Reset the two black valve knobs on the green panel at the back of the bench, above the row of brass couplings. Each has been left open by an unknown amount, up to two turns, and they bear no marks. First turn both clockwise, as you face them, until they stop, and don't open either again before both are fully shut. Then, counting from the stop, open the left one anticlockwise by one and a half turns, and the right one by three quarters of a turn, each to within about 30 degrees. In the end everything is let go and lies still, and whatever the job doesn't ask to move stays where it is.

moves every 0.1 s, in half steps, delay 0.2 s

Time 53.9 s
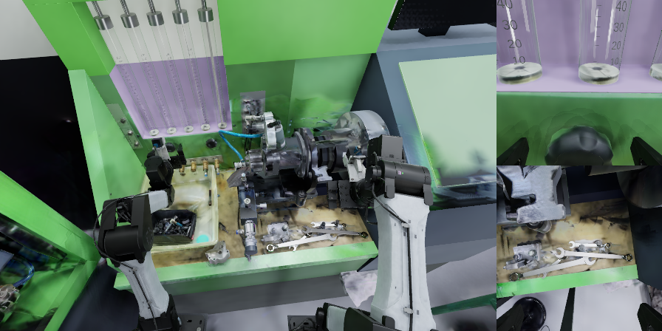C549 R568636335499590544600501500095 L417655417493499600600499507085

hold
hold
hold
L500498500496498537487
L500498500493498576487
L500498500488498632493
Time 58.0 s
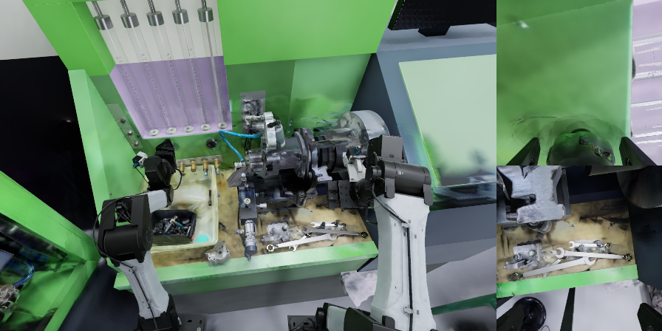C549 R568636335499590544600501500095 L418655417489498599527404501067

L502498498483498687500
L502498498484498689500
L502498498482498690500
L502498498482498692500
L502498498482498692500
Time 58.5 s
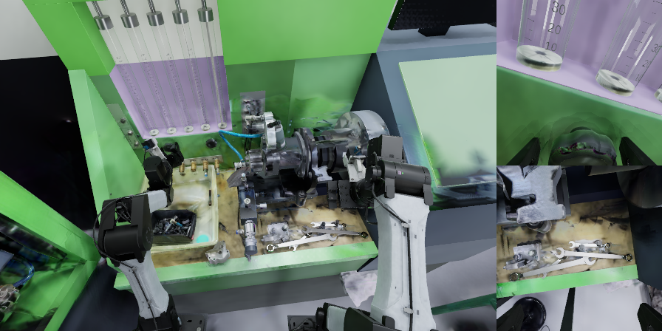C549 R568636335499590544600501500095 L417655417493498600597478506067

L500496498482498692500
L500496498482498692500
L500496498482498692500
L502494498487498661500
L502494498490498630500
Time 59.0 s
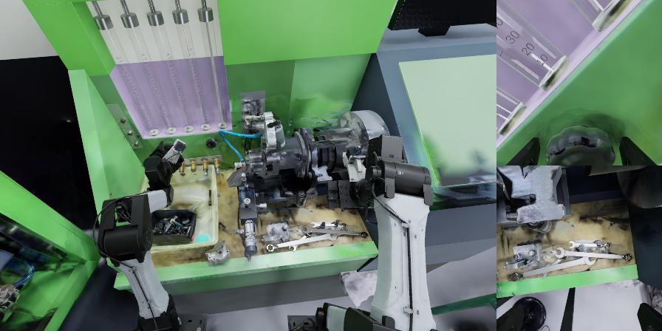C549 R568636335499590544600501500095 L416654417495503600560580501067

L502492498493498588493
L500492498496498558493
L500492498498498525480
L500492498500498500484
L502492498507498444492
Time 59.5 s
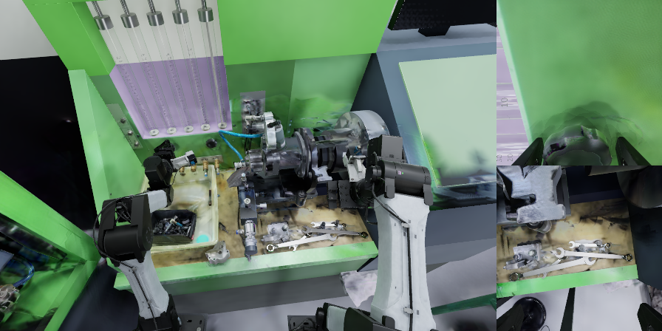C549 R568636335499590544600501500095 L416653417494505600497600495057

L502498498509498397500
L502498498512498356500
L502498498515498337500
L502496498515498325500
L502496498516498321500
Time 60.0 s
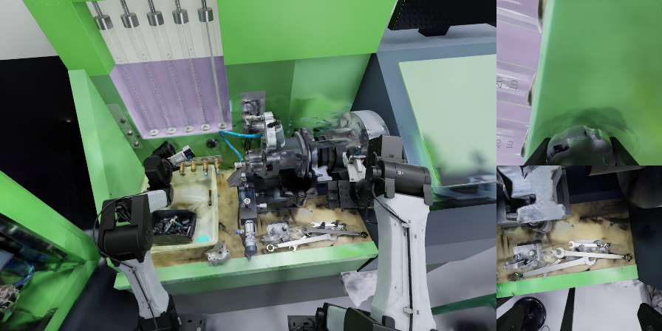C549 R568636335499590544600501500095 L416654417495503600535594499047

L502496498518498318500
L502494498517498316500
L502494498517498316500
L500494498517496316500
L500494498517496314500
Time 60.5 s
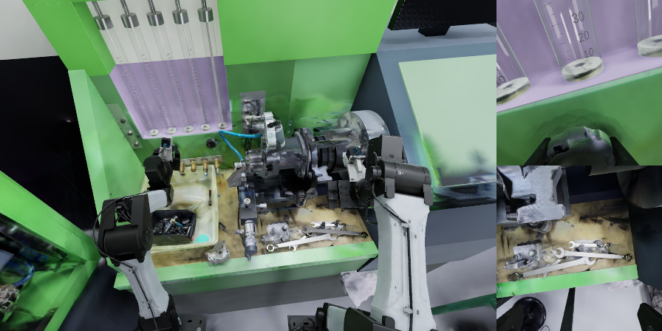C549 R568636335499590544600501500095 L416656417495500600598520505047

L499494496517496314500
L495494497517494314500
L495494497517494314500
L495494497514494335500
L495496497514494356500
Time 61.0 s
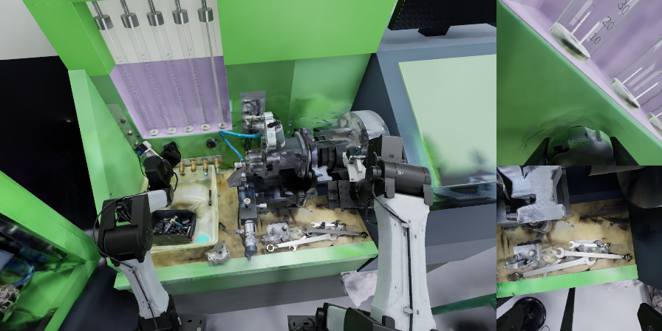C549 R568636335499590544600501500095 L419656417492498600566425504047

L495496497510494393500
L495496497507494424500
L493498497504494453520
L493498497503494469520
L495498497503494481512
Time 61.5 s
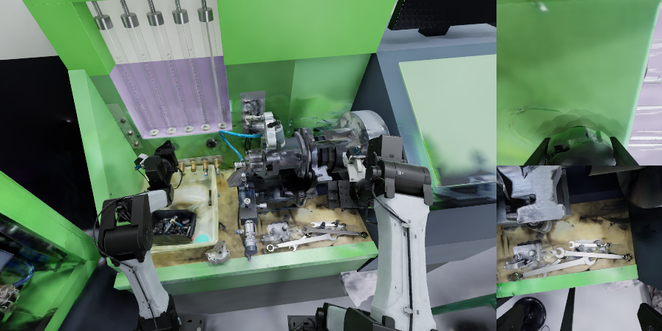C549 R568636335499590544600501500095 L420655417490499599502400499051

L497498496502494487500
L497498496501496492500
L497498496501496494500
L499498496
hold
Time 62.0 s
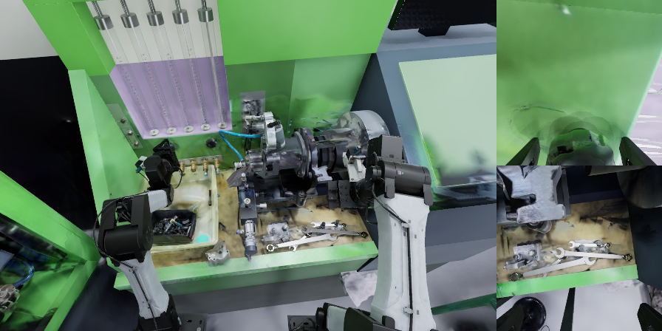C549 R568636335499590544600501500095 L419655417488499599492400498067

L502498498
L504498497
L504498497
L504498497
L502498498
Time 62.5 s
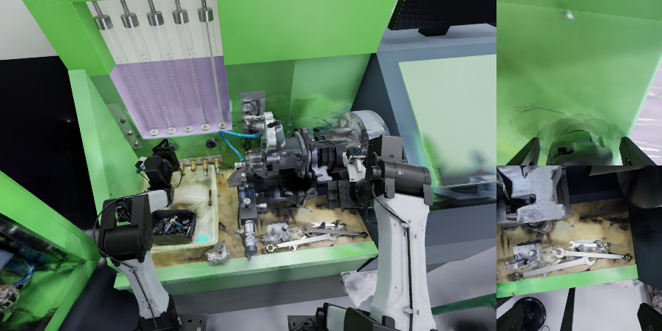C549 R568636335499590544600501500095 L419655417487500599491400498067

L502496498
L500494498
L500494498
L500492500
L500492500
L500492500499500539500
L502492500495500578500
L502492500491500623500
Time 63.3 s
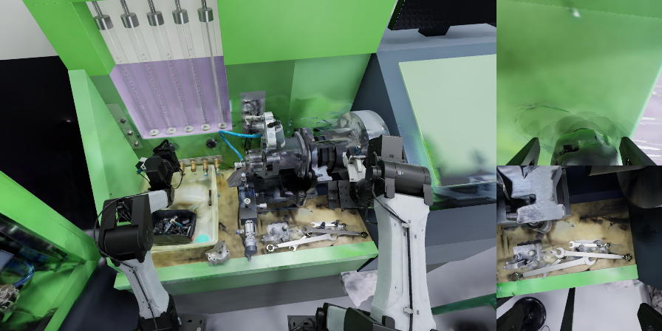C549 R568636335499590544600501500095 L419655417487500599492400499067

L502492500486500655500
L500492500485500675500
L500492500483500684500
L500494500484500689500
L500494500482500692500
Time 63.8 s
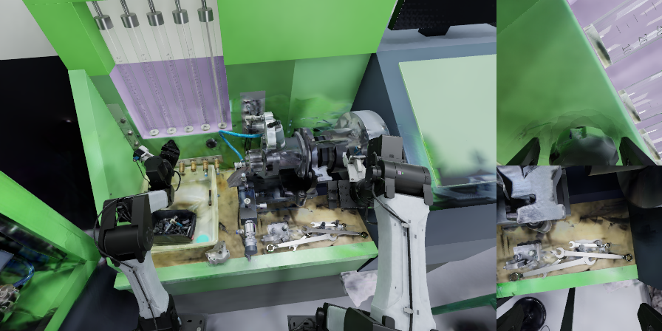C549 R568636335499590544600501500095 L418656417489498599562421505067

L500494500483500694500
L500494500483500696500
L500494500481500698500
L500494500482500700500
L498494500482500702500
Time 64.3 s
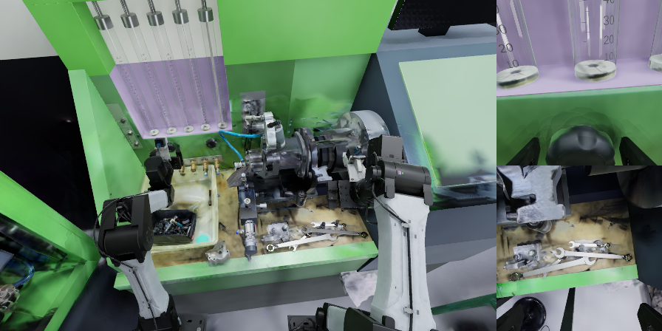C549 R568636335499590544600501500095 L416656417493500600598520506067

L498496500482500702500
L498496500483500673500
L498496500486500642500
L498494500491500599493
L500494500495500564493
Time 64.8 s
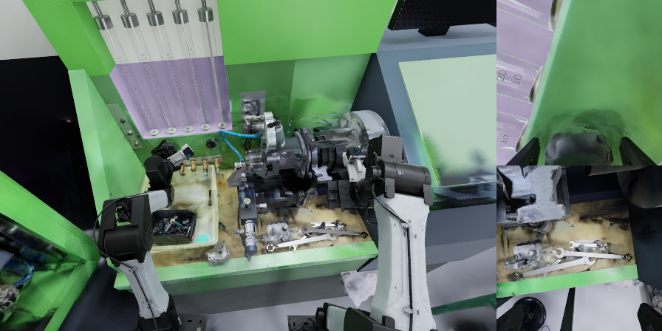C549 R568636335499590544600501500095 L416654417494504600528596498067

L500496500497500529480
L500496500499500504484
L500496500505500448492
L500498500509500399500
L500498500512500360500
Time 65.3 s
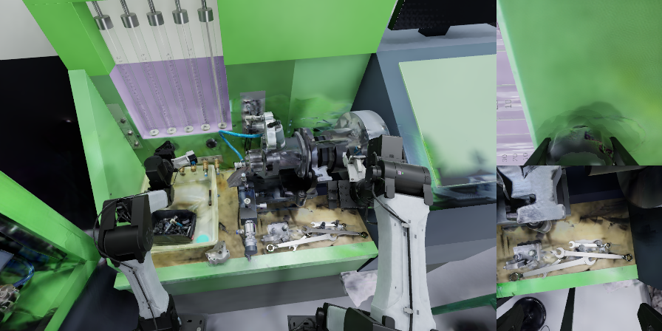C549 R568636335499590544600501500095 L416653417493504600498600495047

L498498500515500339500
L500498500515500329500
L498498500516500323500
L498498500518500320500
L500496500518500320500
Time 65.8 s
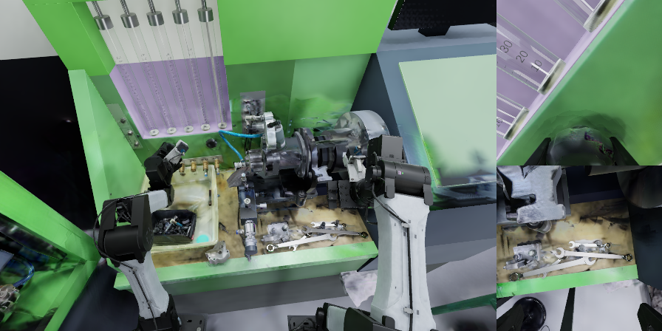C549 R568636335499590544600501500095 L416654417494502600569572503047

L498496500518500320500
L498496500518500320500
L498498500518498318500
L498496500518498318500
L498496500518498320500
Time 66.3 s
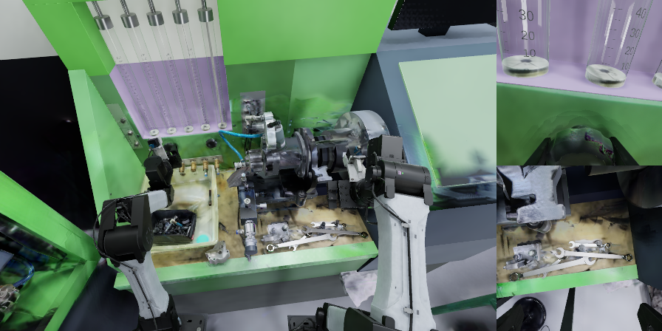C549 R568636335499590544600501500095 L417656417493499600597476507047

L498498500518498320500
L498496500515498341500
L496498501513498362500
L498498500511498399500
L498498500508498428500
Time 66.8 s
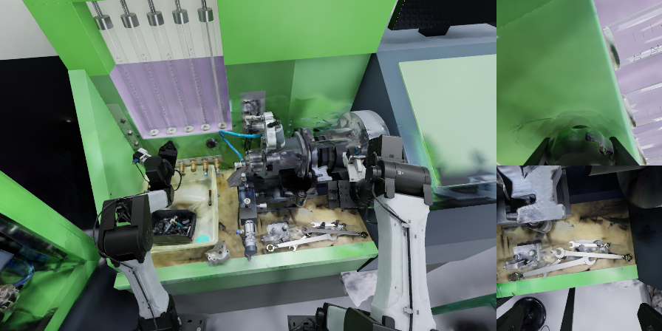C549 R568636335499590544600501500095 L419655417489499599531405502048

L498498500504498455520
L498498500503498471520
L498498500501498484512
L498498500502498489500
hold
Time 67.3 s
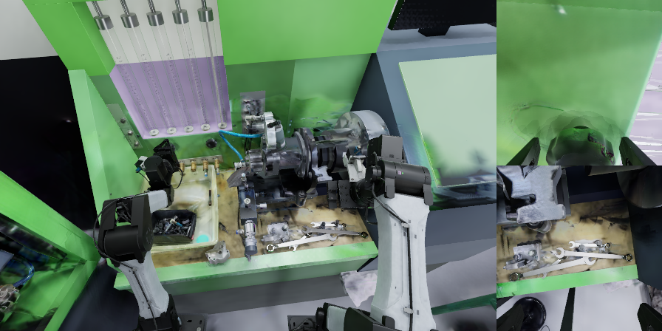C549 R568636335499590544600501500095 L419655417488500599494400499067

hold
hold
hold
hold
hold
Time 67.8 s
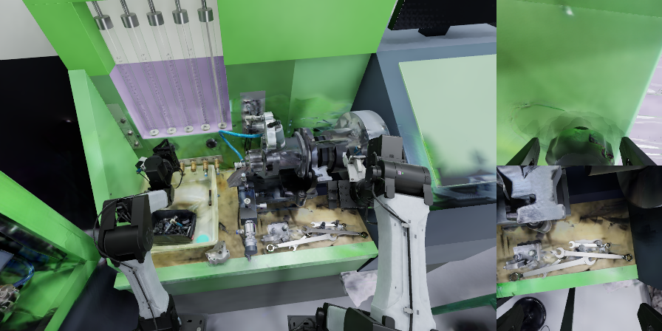C549 R568636335499590544600501500095 L419654417487499599491400498067

hold
L500498498496500535528
L501494496493500568528
L502490487489500603514
L503486481487500626500
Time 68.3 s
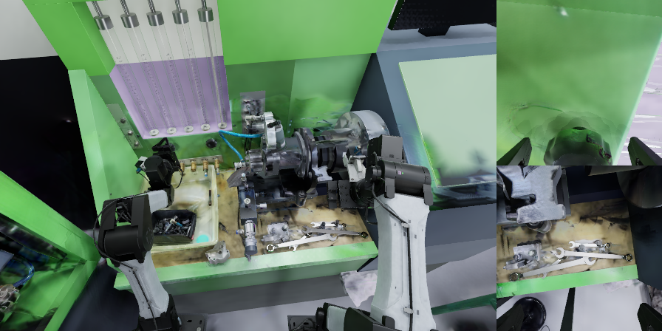C549 R568636335499590544600501500095 L419654417487499599496400498087

L504482465486500640500
L504484451485500649500
L507492432484500653500
L507494422484500653500
L506494416485500647500
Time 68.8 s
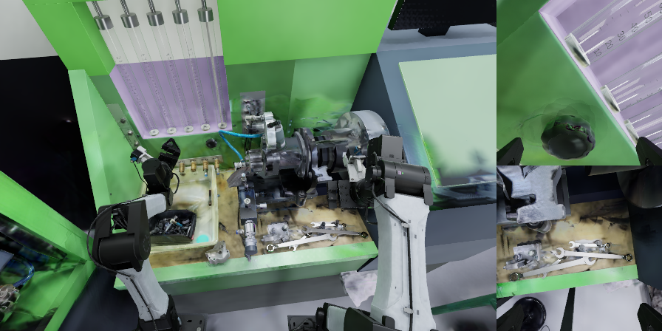C549 R568636335499590544600501500095 L419652410489497599564423505094

L506492414487502638500
L505492424493502599500
L505496434495502564500
L501500457498500535500
L499506470497500519500
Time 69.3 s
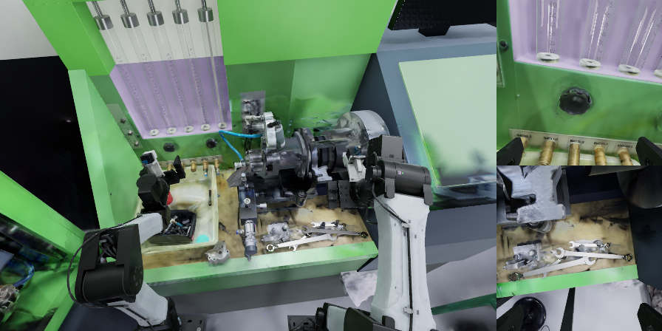C549 R568636335499590544600501500095 L420651393492498600599488507094

L498506486498500511500
L495506493497500509500
L496504499499502506500
L496506499
L496506499
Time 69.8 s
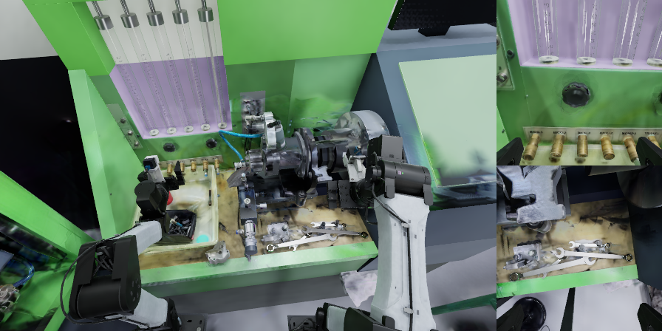C549 R568636335499590544600501500095 L421650388493498600600498507094

L496508499
L498506500
L500506500
L502506502
L500504502
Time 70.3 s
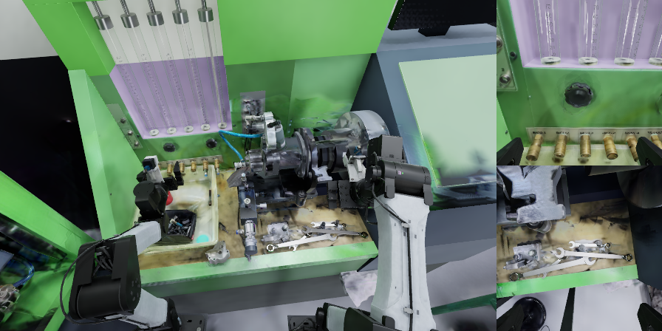C549 R568636335499590544600501500095 L420650388493497600600499507094

L500504502
L500504500
L498504500
L498504500
L500504500
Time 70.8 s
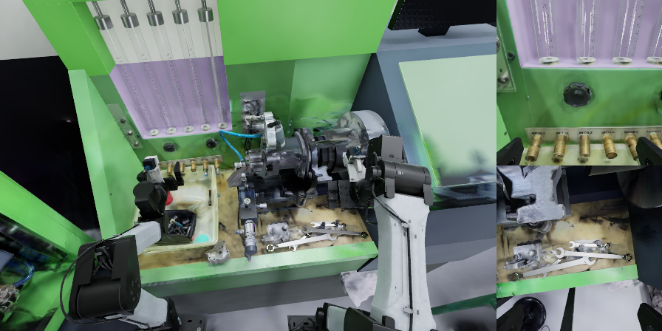C549 R568636335499590544600501500095 L420650388494498600600500506094

L500504502
L500504502
L500504502
L500504500
hold
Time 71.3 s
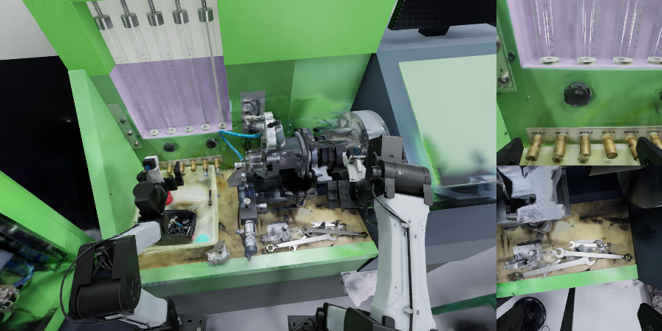C549 R568636335499590544600501500095 L420650388494498600600500506094

hold
hold
hold
hold
hold
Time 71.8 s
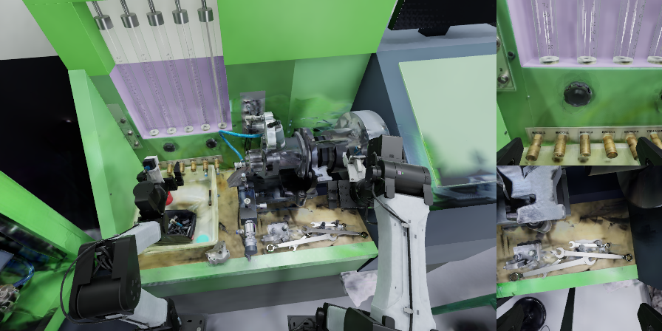C549 R568636335499590544600501500095 L420650388494498600600500506094

done
